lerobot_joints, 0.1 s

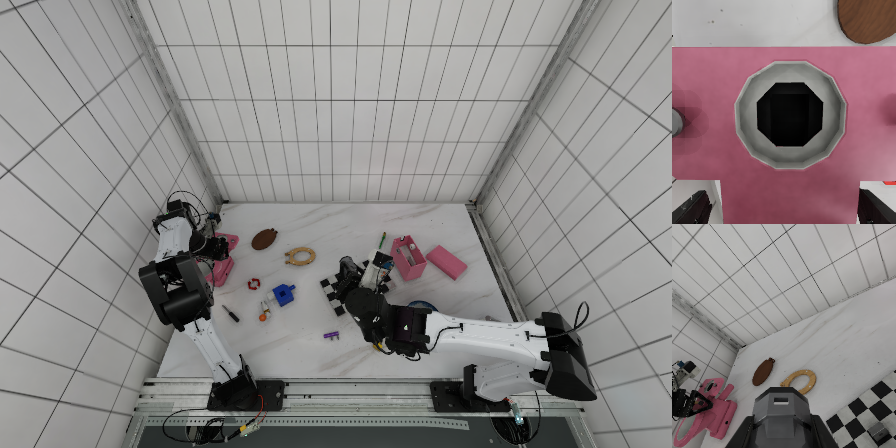R joints 73 82 59 1 56 55, 244 27 279, 94 27 -21, 10 -80 -59, 33. L joints 27 114 97 -61 9 37, 396 479 110, 25 -5 -97, -18 -98 0, 90. Camera -119 57 882, 64 1 -76, 0 -100 0
{"right_j1.pos": 73.3, "right_j2.pos": 81.5, "right_j3.pos": 58.6, "right_j4.pos": 1.1, "right_j5.pos": 55.7, "right_j6.pos": 54.9, "right_grip.pos": 36, "left_j1.pos": 27.5, "left_j2.pos": 114.1, "left_j3.pos": 97.3, "left_j4.pos": -60.9, "left_j5.pos": 9.2, "left_j6.pos": 36.7, "left_grip.pos": 96}

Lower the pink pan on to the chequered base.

{"right_j1.pos": 73.3, "right_j2.pos": 81.5, "right_j3.pos": 58.6, "right_j4.pos": 1.1, "right_j5.pos": 55.7, "right_j6.pos": 54.9, "right_grip.pos": 0, "left_j1.pos": 27.0, "left_j2.pos": 114.2, "left_j3.pos": 97.1, "left_j4.pos": -60.7, "left_j5.pos": 9.2, "left_j6.pos": 37.0, "left_grip.pos": 96}
